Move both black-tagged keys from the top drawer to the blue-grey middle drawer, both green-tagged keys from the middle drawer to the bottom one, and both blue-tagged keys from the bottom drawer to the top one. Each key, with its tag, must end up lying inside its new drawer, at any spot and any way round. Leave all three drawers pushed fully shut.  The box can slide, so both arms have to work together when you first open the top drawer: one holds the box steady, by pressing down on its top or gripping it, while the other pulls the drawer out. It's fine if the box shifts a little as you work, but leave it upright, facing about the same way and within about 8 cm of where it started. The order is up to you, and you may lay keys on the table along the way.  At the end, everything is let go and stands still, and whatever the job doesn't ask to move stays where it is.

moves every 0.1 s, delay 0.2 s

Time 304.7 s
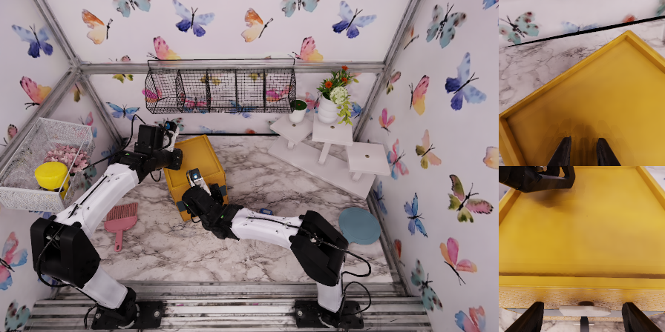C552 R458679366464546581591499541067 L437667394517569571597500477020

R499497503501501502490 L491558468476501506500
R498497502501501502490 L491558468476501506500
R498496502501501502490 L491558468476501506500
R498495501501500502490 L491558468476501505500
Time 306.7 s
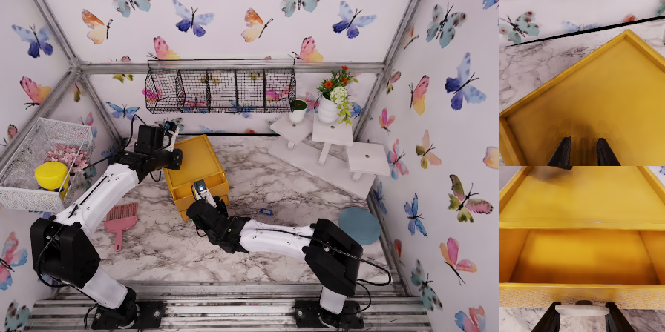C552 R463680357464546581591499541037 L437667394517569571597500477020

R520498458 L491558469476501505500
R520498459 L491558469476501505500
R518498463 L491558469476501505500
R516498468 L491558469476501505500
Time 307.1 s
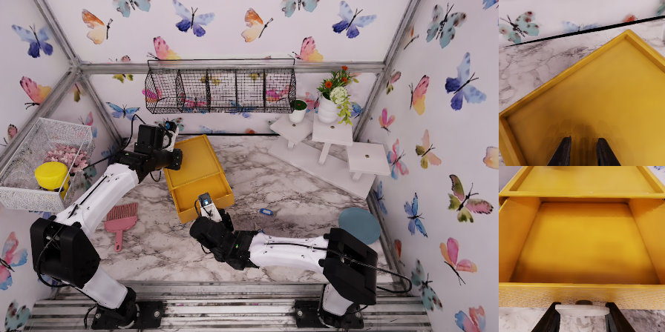C552 R468680344464546581591499541037 L437667394517569571597500477020

R515498471 L491558469476501505500
R514498474 L491558469476501505500
R513498478 L491558469476501505500
R512498481 L491558469476501505500
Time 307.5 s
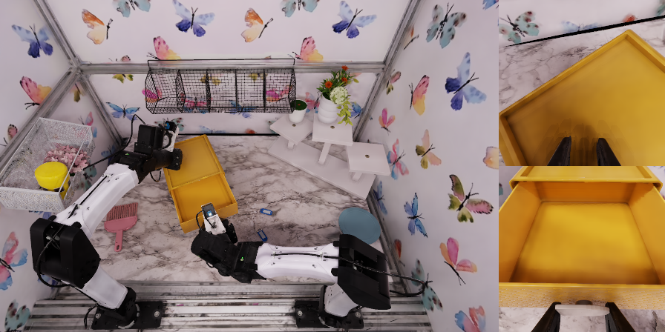C552 R471680338464546581591499541037 L437667394517569571597500477020

R511498482 L491558469476501506500
R511498482 L491558469476501505500
R511498482 L491558469476501505500
R512498482 L491558469476501505500
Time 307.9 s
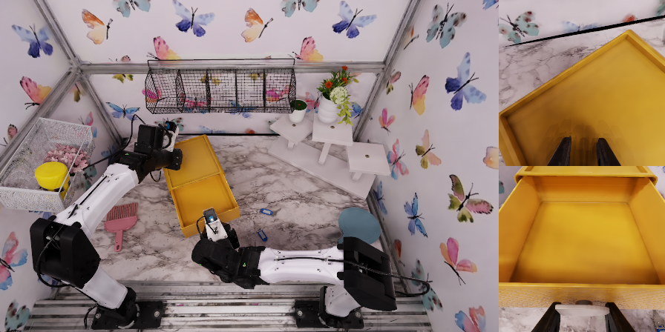C552 R473680334464546581591499540037 L437667394517569571597500477020

R511498485 L491558469476501505500
R509498488 L492558469476501505500
R508498490 L491558469476501506500
R508498491 L491558469476501505500
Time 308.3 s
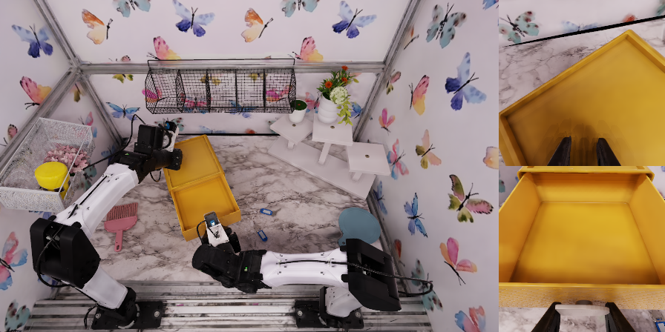C552 R474680331464546581592499540037 L437667394517569571597500477020

R508498491 L491558469476501505500
R508498491 L491558469476501505500
R508498491 L491558469476501505500
R508498491 L492558469476501505500
R507498493 L491558469476501506500
R505498497 L491558469476501505500
R503498500 L491558469476501505500
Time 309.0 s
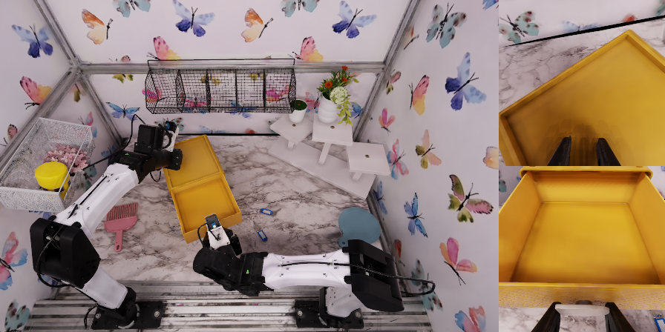C552 R475680329464546581591500541037 L437667394517569571597500477020

R502498501 L491558469476501505500
R502498501 L491558469476501506500
R502498501 L491558469476501505500
R502498501 L491558469476501505500
R501498501 L491558469476501506500
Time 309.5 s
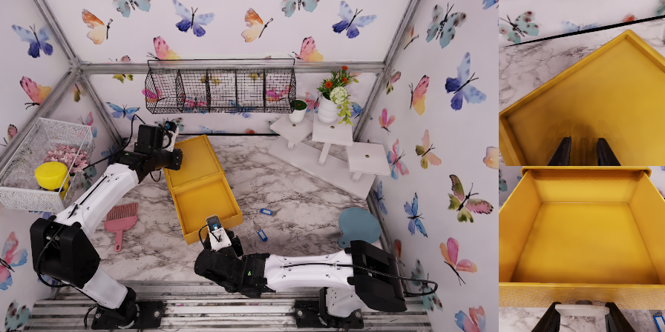C552 R475680328464546581591500541037 L437667394517569571597500477020

R501498501 L491558469476501506500
R501498501 L491558469476501505500
R501498501 L491558469476500505500
R501498501 L491558469476500505500
R501498501 L491558469476501506500
R501498501 L491558469476501506500
R501498501 L491558469476501506500
R500498501 L491558469476500505500
R500498501 L491558469476501505500
R508489489500500499514 L491558469476501506500
R515479476500500499509 L491558469476501506500
R527476479497499499500 L491558469476501506500
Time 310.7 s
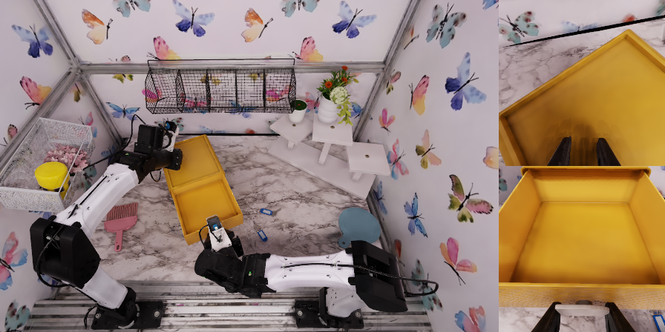C552 R476680328464546581591499541039 L437667394517569571597500477020

R534481491493499499500 L491558469476500505500
R539493502490500497500 L491558469476500505500
R538505510487499495500 L491558469476501506500
R535515515485496493500 L491558469476501506500
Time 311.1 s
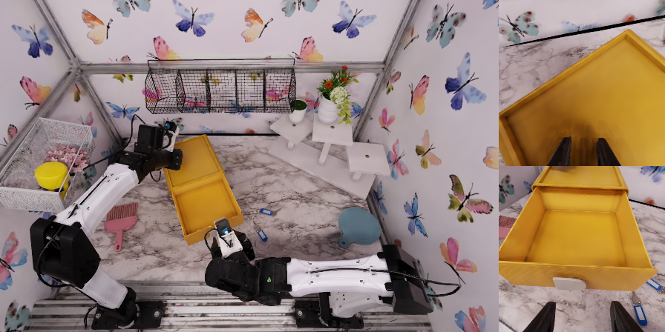C552 R485669322462544581590498543047 L437667394517569571597500477020

R533521517484494491500 L491558469476501506500
R519523508486492492500 L491558469476500505500
R516522506486490493500 L491558469476500506500
R517522508485489493500 L491558469476501506500
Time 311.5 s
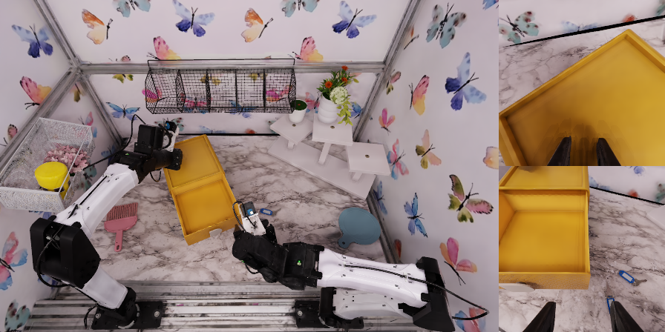C552 R500666330466551579592499540047 L437667394517569571597500477020

R525520514484490494500 L491558469476501506500
R515517507486491496500 L491558469476501505500
R510523504483489496500 L491558469476501505500
R509528506480488494500 L491558469476501505500
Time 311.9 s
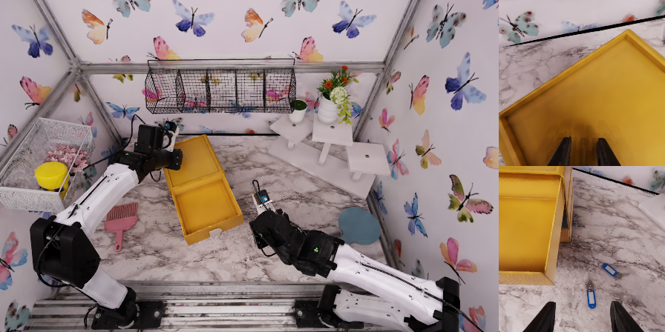C552 R511668336469560574591497541047 L437667394517569571597500477020

R512527511480490495500 L491558469476500506500
R501533507478491495500 L491558469476501506500
R490540502477490495500 L491558469476501506500
R485536499480492497500 L491558469476501505500
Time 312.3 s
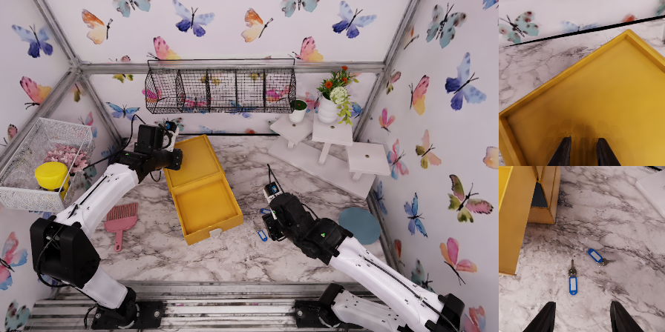C552 R520674341473572564590494544047 L437667394517569571597500477020

R486539500481495498500 L491558469476501505500
R487538501483497500500 L491558469476500506500
R486544503483499499500 L491558469476500505500
R486548504486499501500 L491558469476501506500
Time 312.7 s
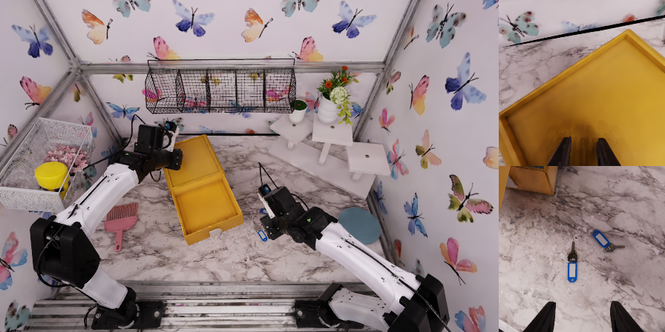C552 R519685341478584549586493551047 L437667394517569571597500477020

R485550506489500503500 L491558469476501506500
R487551506492501504500 L491558469476501506500
R487538506494501506500 L491558469476501505500
R486533506496501507500 L491558469476501505500
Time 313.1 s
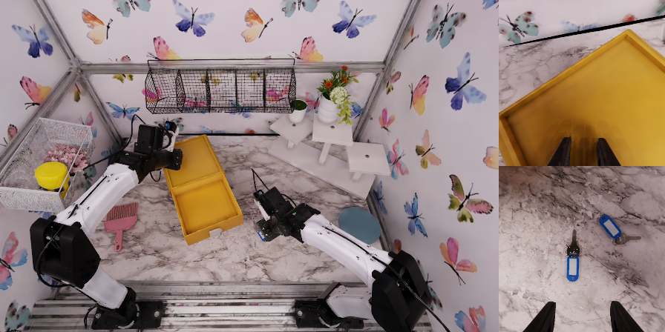C552 R518699342483591539585493552046 L437667394517569571597500477020

R486529507497501508500 L491558469476500505500
R487532506496501507500 L491558469476500506500
R488532504495501506500 L491558469476501506500
R488527503496501506500 L491558469476501506500
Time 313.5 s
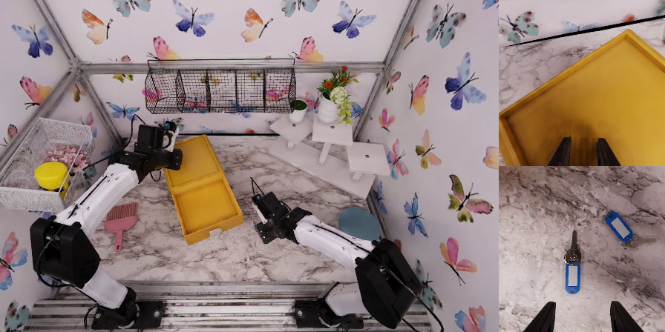C552 R517708344483591538585494552046 L437667394517569571597500477020

R489519502496501506500 L491558469476501505500
R491518501496501506500 L491558469476501505500
R491518500495501506500 L491558469476500505500
R493521498495501505500 L491558469476501506500
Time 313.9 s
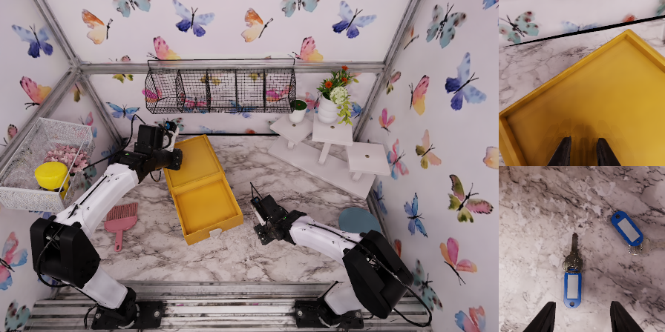C552 R516713345483591539585494552046 L437667394517569571597500477020

R493522497494501505500 L491558469476501506500
R493522498494501505500 L491558469476501506500
R493521498494501505500 L491558469476501505500
R494518497494501505500 L491558469476500505500
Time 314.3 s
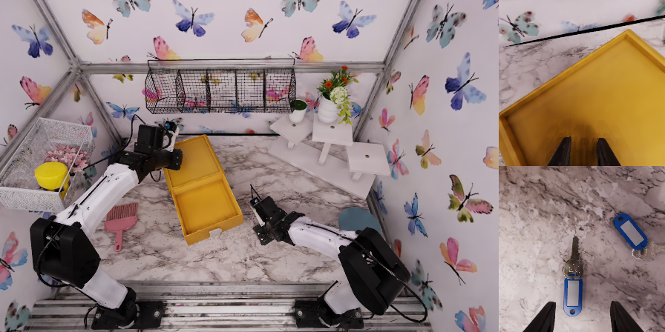C552 R515715346482590539585494552046 L437667394517569571597500477020

R495515496494501505500 L491558469476500506500
R495513496494501505500 L491558469476501506500
R495513496494501505500 L491558469476501506500
R495513495494501505500 L491558469476501505500
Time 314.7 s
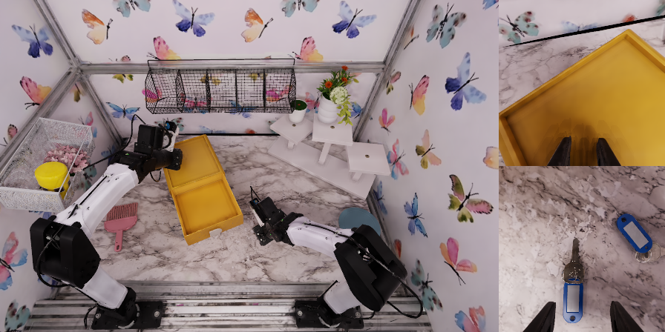C552 R515717346482590539585494552046 L437667394517569571597500477020

R496511495494501504500 L491558469476501505500
R495509496495501504500 L491558469476501505500
R495508496495501504500 L491558469476500506500
R496508497496501504500 L491558469476500506500
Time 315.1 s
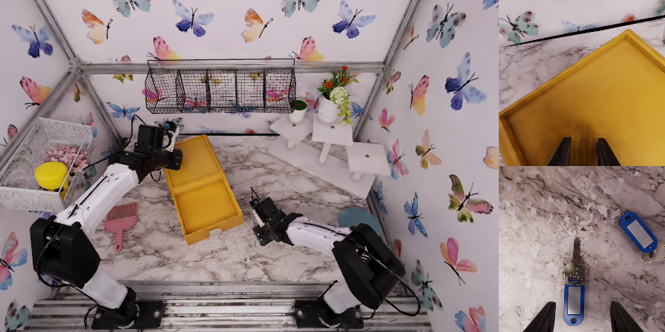C552 R514718346481590538585496553046 L437667394517569571597500477020

R496508497496501504500 L491558469476501506500
R496508497496501503500 L491558469476501505500
R496508496495501503500 L491558469476501505500
R496508496495501503500 L492558469476501505500
R496508496495501503500 L491558469476501506500
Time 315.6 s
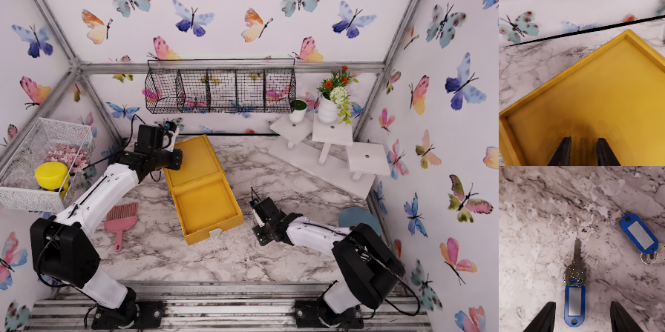C552 R514718346481590538585496553046 L437667394517569571597500477020

R496507496495501503500 L491558469476501506500
R496507496495501503500 L491558469476500505500
R496507496495501503500 L491558469476500505500
R496507496495501503500 L491558469476501506500
R496507496495501503500 L491558469476501506500
R497506497496501503500 L491558469476501506500
R498503499498501503500 L491558469476501505500
L491558469476500505500
L491558469476500506500
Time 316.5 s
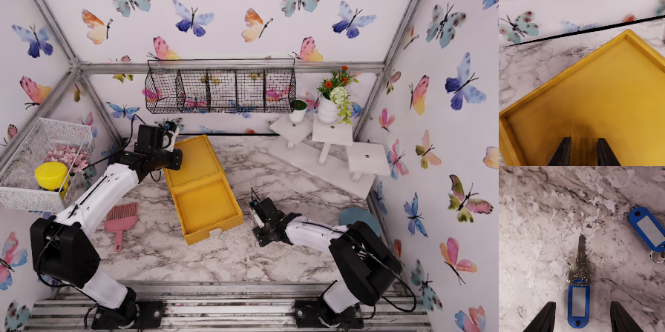C552 R514720345480591535585499553046 L437667394517569571597500477020

L491558469476501506500
L491558469476501506500
L491558469476501505500
L492558469476501505500
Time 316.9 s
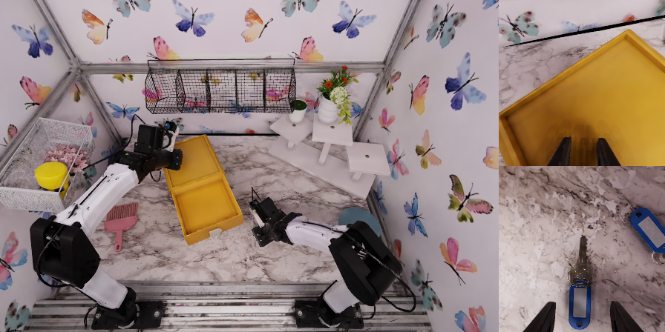C552 R513720346478591535585500553046 L437667394517569571597500477020

L491558469476501505500
L491558469476500506500
R501508496500501500495 L491558469476500506500
R501516494500500500495 L491558469476501506500
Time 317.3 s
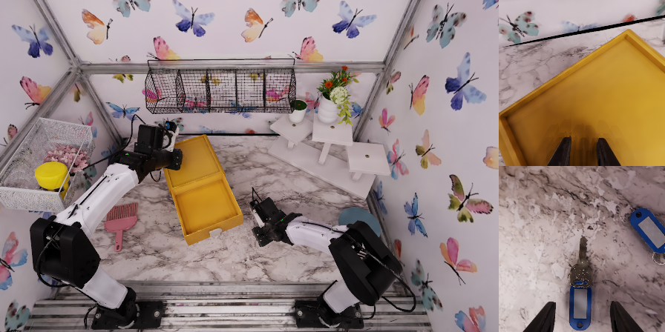C552 R513720346478591535585500552046 L437667394517569571597500477020

R501516494500500499495 L491558469476501505500
R499512498500500499495 L491558469476501505500
R497504501501500500495 L491558469476501505500
R499504499500500499495 L491558469476501506500
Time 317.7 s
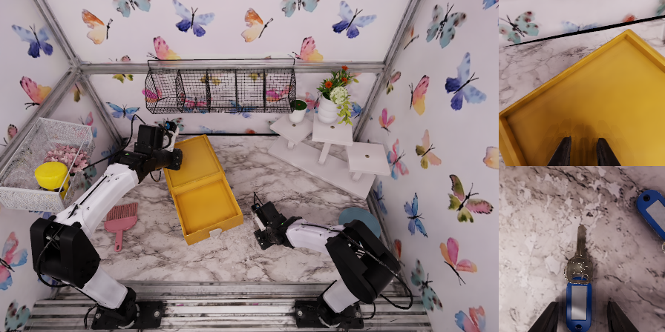C552 R514724344479591535586501551040 L437667394517569571597500477020

R500503497499499499495 L491558469476501506500
R500502497499499499495 L491558469476500505500
R500502496499499499495 L491558469476500505500
R500502496499499499495 L491558469476501506500
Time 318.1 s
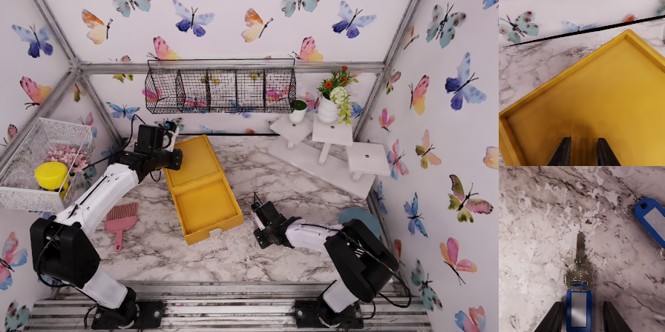C552 R514724345478591536586501551033 L437667394517569571597500477020

R500502496499499499495 L491558469476501506500
R500502496499499499495 L491558469476501506500
R500502496499499499495 L491558469476500505500
R500502496499499499495 L491558469476500505500
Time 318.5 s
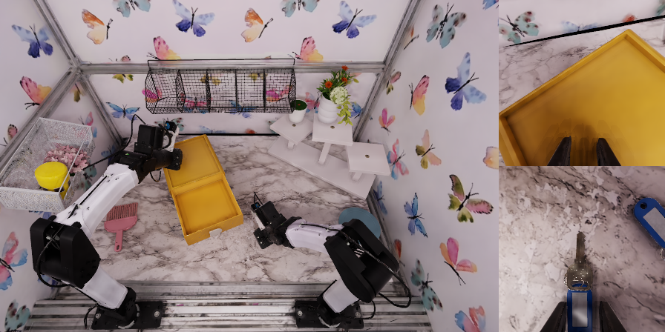C552 R514724345478591536586501551027 L437667394517569571597500477020

R500502496499499499495 L491558469476501506500
R500502496499499499495 L491558469476501506500
R501502497499499499495 L491558469476501506500
R501502497499499499495 L491558469476500505500
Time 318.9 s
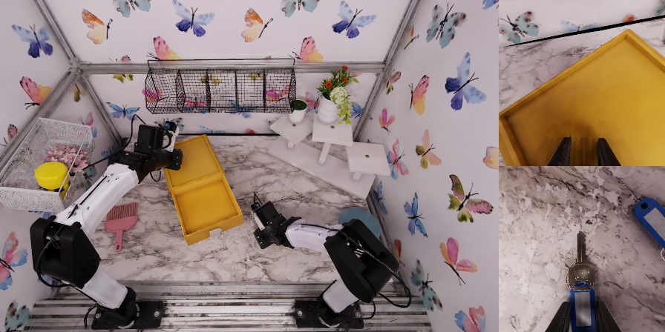C552 R514724345478591536586501551022 L437667394517569571597500477020

R501484497499499499508 L491558469476500505500
R501466497 L491558469476501506500
R501444498 L491558469476501506500
R498425504 L491558469476501506500
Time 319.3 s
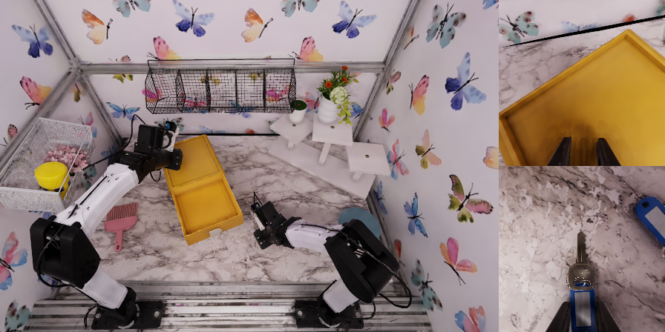C552 R514723344479591535586500551021 L437667394517569571597500477020

R498418504501501501500 L491558469476500505500
R502422498 L491558469476500505500
R506428493497501497500 L491558469476501506500
R508429491497501497500 L491558469476501506500
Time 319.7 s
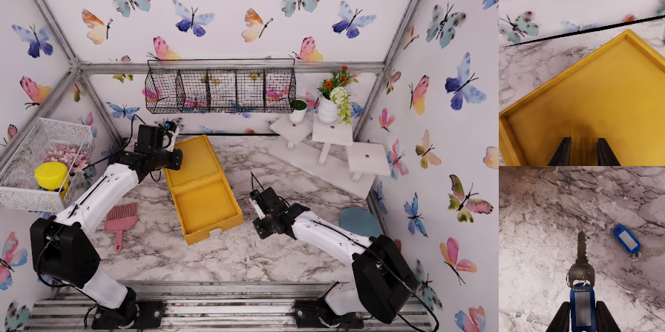C552 R512701346476590537586501551021 L437667394517569571597500477020

R508427492497502497500 L491558469476501506500
R508425492498502498500 L491558469476500505500
R491436494498502498500 L491558469476500505500
R476452495497502497500 L491558469476501506500
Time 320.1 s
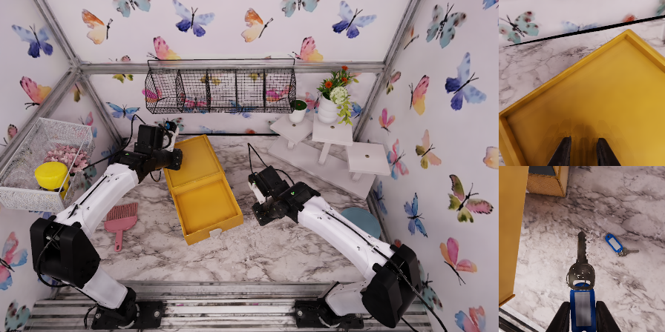C552 R511678346476590537586502551021 L437667394517569571597500477020

R465477496497502496500 L491558469476501506500
R465491499498504496500 L491558469476501506500
R468496502500505498500 L491558469476500505500
R480493506502506500500 L491558469476500505500
